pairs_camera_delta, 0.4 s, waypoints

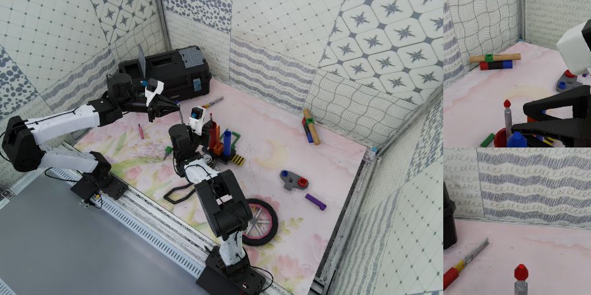R -57 -96 956, 39 -67 63, 92 34 -20, 26. L -158 -141 905, 99 6 14, 2 86 -52, 7. Camera 964, 0 -55 -84

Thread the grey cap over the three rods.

R: position x=+15 y=+58 z=-31 rotation rx=-2.0 ry=-1.8 rz=-4.4 grip=+1 | L: position x=+16 y=-20 z=-55 rotation rx=-2.7 ry=-10.0 rz=-13.7 grip=-7
